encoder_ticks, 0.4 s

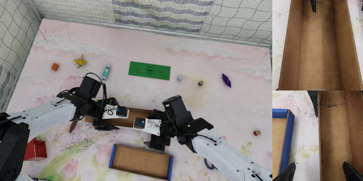R joints 33 104 58 -23 -29 -51, 270 -23 39, -1 58 -81, 100 1 -1, 86. L joints -16 107 54 -20 36 67, 306 105 14, 2 -65 -76, -100 -2 0, 77. Camera 150 12 767, 35 4 -94, 15 -99 1
2428,3236,2710,1792,1718,1463,86,1861,3269,2660,1816,2457,2808,77

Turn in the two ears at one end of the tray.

2402,3184,2736,1695,1704,1430,87,1861,3269,2660,1816,2457,2808,73
